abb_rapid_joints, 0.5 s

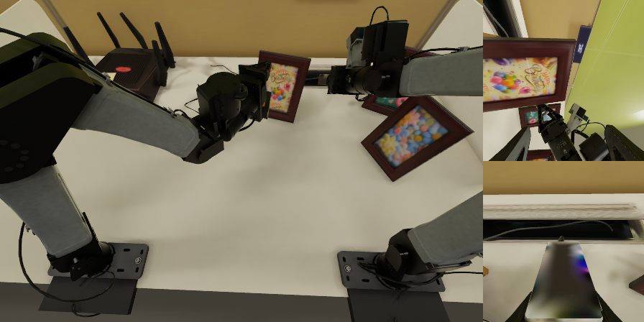R joints 7 98 58 2 4 5, 470 -261 123, 79 3 -61, 3 -100 -2, 51. L joints -48 110 52 57 -17 -98, 386 -49 184, 86 -51 -3, 9 10 99, 77. Camera -45 -9 509, 53 3 -85, 4 -100 -1
T_ROB_R: MoveAbsJ [7.5,97.7,57.6,2.2,4.0,4.5], vmax, fine, tool0;
T_ROB_R: g_MoveTo 51.0;
T_ROB_L: MoveAbsJ [-48.5,110.4,51.8,56.8,-17.5,-98.1], vmax, fine, tool0;
T_ROB_L: g_MoveTo 76.8;

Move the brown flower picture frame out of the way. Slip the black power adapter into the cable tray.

T_ROB_R: MoveAbsJ [6.9,111.0,66.5,5.9,3.2,4.5], vmax, fine, tool0;
T_ROB_R: g_MoveTo 10.2;
T_ROB_L: g_MoveTo 77.0;
